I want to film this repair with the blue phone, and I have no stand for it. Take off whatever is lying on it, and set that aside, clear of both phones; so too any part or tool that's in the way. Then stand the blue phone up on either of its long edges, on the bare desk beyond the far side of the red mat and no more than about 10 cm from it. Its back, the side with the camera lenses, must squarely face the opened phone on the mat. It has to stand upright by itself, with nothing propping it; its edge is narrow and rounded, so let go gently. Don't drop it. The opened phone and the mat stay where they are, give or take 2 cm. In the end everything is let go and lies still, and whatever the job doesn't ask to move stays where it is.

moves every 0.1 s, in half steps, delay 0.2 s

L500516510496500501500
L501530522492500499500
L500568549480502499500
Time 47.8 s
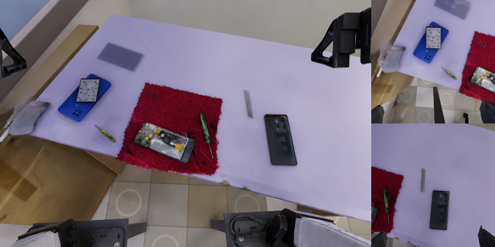C565 R565562309497587549600500505092 L427563301497587549600500506092

L499598569472502498500
L499622582464500498494
L498630584463498499494
L496630586464498501493
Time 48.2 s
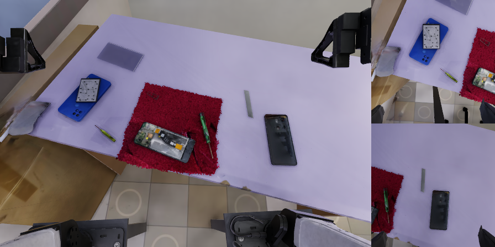C565 R565562309497587549600500505092 L428576312500593537600499503090

L496630586464500501500
L497624590465500502495
L497612600470500502500
L496602588477500502500
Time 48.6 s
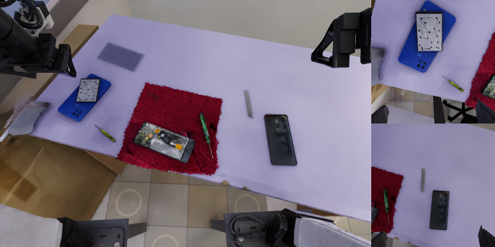C565 R565562309497587549600500505092 L428601325502599512600498503082

L496598571480500502500
L497582541488500504500
L500570524
L499548513
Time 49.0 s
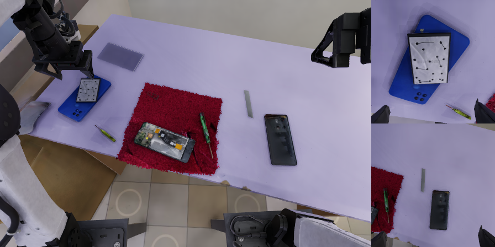C565 R565562309497587549600500505092 L427618337502600499600498502081

L502544496
L503532493
L503520493
L503514498
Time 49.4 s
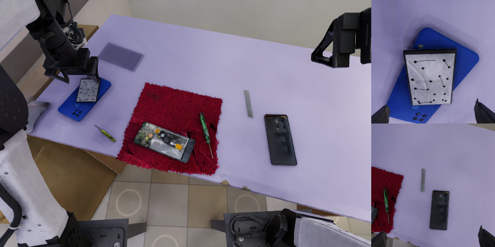C565 R565562309497587549600500505092 L427625339501600500600499502081

L503514498
L502514499
L502514499
L502514499
L500514497
L500514497
L502512496
L503510498
L503510498
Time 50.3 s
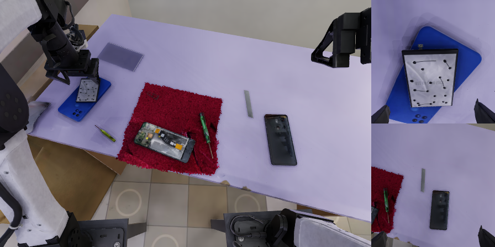C565 R565562309497587549600500505092 L427626339501600499600499502081

L502510499
L502510499
L500510497
L500508497
L500508497
L502508499
L502508499
L502508499
L500508497
L500508497
L502508499
L502508499
L502508499
L502506499
L502506499
L500506497
L499504498
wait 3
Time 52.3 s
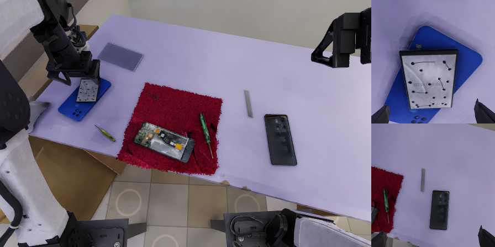C565 R565562309497587549600500505092 L427627339500600499600500502081

L498508501
L497514502
L496516501502500499500
L494516499
L496516498
L496512501
L497514500
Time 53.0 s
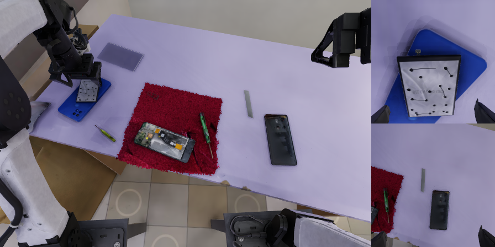C565 R565562309497587549600500505092 L427630340500600500600500502081

L499518498
L499516498
L498516497
L498516497
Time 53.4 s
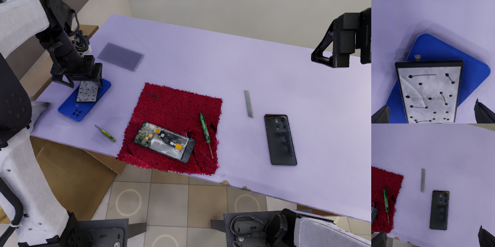C565 R565562309497587549600500505092 L427632340500600500600500502081

L499512496
L499512496
L499512496497500500500
L498514494
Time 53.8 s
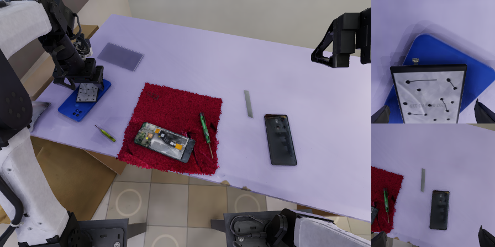C565 R565562309497587549600500505092 L427634340500600500600500502081

L498514494494500499500
L497514495
L497514495
L500500500500500500500
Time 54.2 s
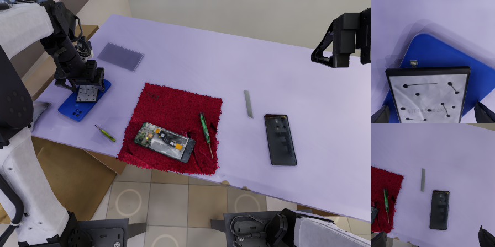C565 R565562309497587549600500505092 L427636339500600499600500502081

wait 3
L497500500500500500495
L497500500500500500495
L497500500500500500491
L497500500500500500491
L498500501500500500491
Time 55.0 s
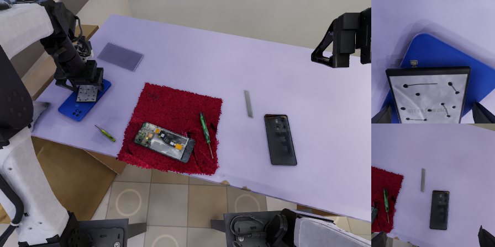C565 R565562309497587549600500505092 L427636339500600499600500502074

L500500500500500500491
L500500500500500500491
L500500500500500500491
L500500500500500500495
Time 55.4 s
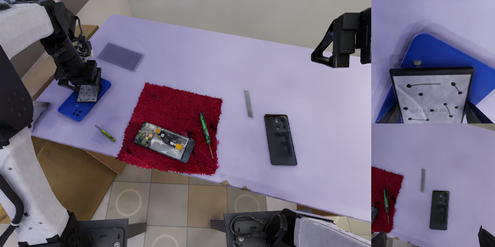C565 R565562309497587549600500505092 L427636339500600499600500502063

L500500500500500500495
L500500500500500500495
L500500500500500500506
L498500501
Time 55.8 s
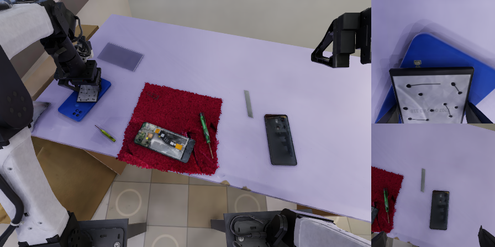C565 R565562309497587549600500505092 L427636339500600499600500502063

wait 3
L500490500
L500480500
L503452500
L502424503
L527418496507516500500
L553426482513532501500
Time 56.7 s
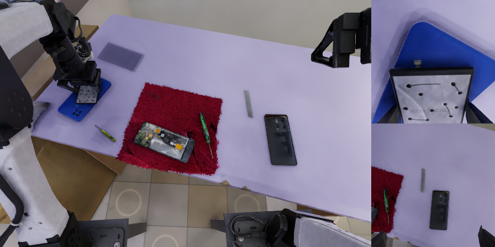C565 R565562309497587549600500505092 L428634337501600495600500502063

L590440451512554499500
L612448434510568498500
L596478445510562498500
L571508458510550498500
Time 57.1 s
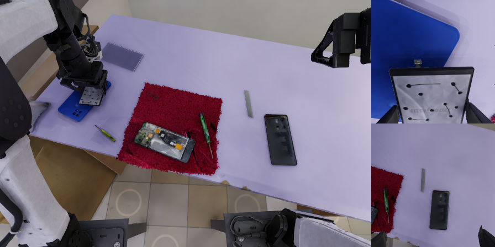C565 R565562309497587549600500505092 L437628331500600494599499486063

L537532476508530497500
L515538487503516498500
L506526498506508498500
L503522500504504499500
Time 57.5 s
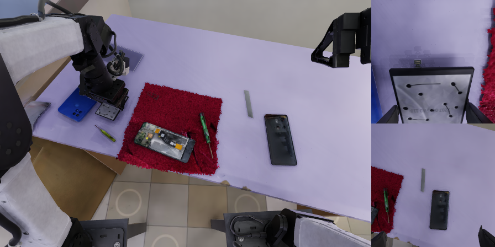C565 R565562309497587549600500505092 L448634324499600496593499463063

L502518496
L502512499
L502506499
hold
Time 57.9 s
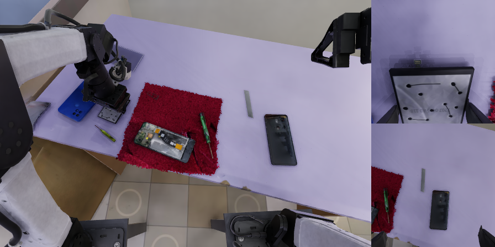C565 R565562309497587549600500505092 L448638324500600498592500462063

hold
hold
L500498500502502499514
L500498500502502499511
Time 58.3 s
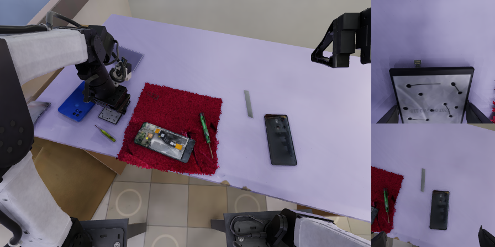C565 R565562309497587549600500505092 L448639324500600498592500462063

L502496499502502499506
L500496497
L500498497
L500496497
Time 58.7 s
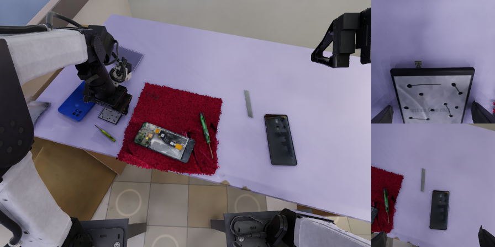C565 R565562309497587549600500505092 L448639324500600498592500461074

L502490499
L503484500503502498500
L503464505510502498500
L502444510518502497500
L497412510516502499500
L491386511513502498500
L459404543508508497508
L428428582509512499508
L403458595504514499512
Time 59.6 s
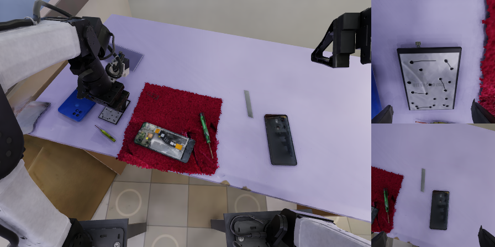C565 R565562309497587549600500505092 L448630323500600499592500460076

L400488584494518499509
L426510564496518498507
L448520551502516499500
L475518527503512500500
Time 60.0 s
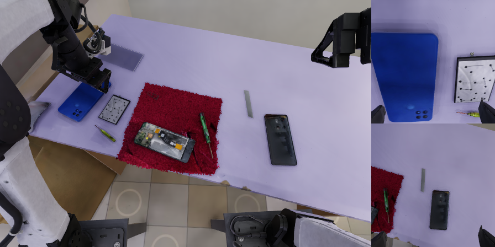C565 R565562309497587549600500505092 L433625337500600498590500457090

L488514518503508500500
L492502513504504499500
L492496510
L493496507
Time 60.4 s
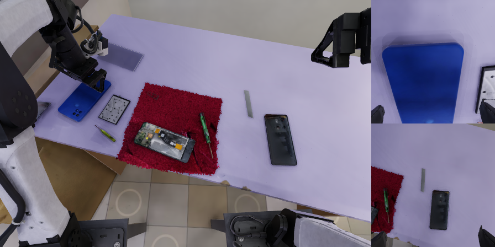C565 R565562309497587549600500505092 L429630340500600497587499452091

L493494507
L493496507
L491496509
L493496507
L493494507
L493494507
L491494509
L491494509
L493494507
L491494509
L491494509
L491494509
L491494509
L491494509
L493494507
L496492508
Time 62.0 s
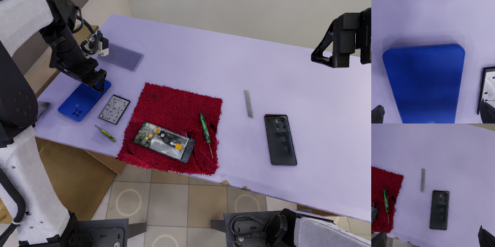C565 R565562309497587549600500505092 L429630340500600497587498451091

L499492506
L500494507
L499494506
L499494506
L501494504
L501494504
L499498506
L499504506
L497512507
L496522505502498499500
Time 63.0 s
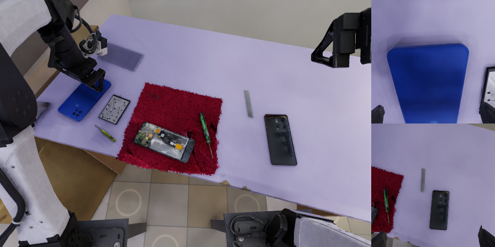C565 R565562309497587549600500505092 L428630341500600498587499451091

L497530500
L499538491
L501542484494498499500
L503540483493498497500
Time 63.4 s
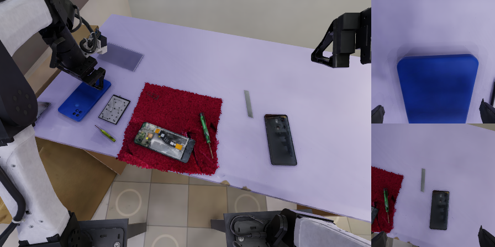C565 R565562309497587549600500505092 L427632344499600501587501451091

L503532483493498497500
L504524485494498499500
L504520485494498499500
L504520485494498499500
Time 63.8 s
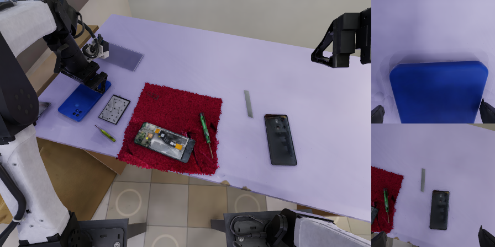C565 R565562309497587549600500505092 L427636343499600501587501452091

L504520485494498499500
L504520485494498499500
L504520485494498499500
L504520485494498499500
L504520485494498499500
L504520485494498499500
L504514485494498499500
L506508484494498499500
L506504484494498499500
L507498483
L507502483
L507506485
L507510485
L507514483
L507516483
L507520483494498499500
L507520483494498499500
L507520483494498499500
L507520483494498499500
L507520483494498499500
L507520483494498499500
L507520483494498499500
L507520483494498499500
L507520483492498499500
